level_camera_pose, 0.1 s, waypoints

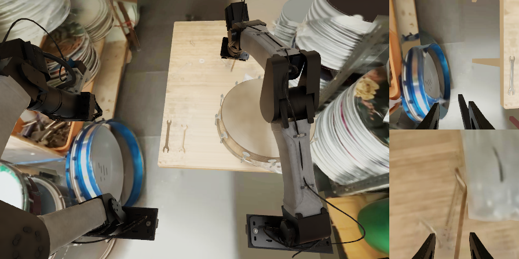R 137 557 610, 9 81 58, 98 2 -18, 44. L -300 453 283, 7 93 36, 100 -6 -5, 37. Camera 603, -3 90 44, 100 3 0
R534639402509581558598502482044 L425613321507593536600494495037

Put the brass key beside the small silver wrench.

R536641403511581557598501479044 L425613321507593535600494495039
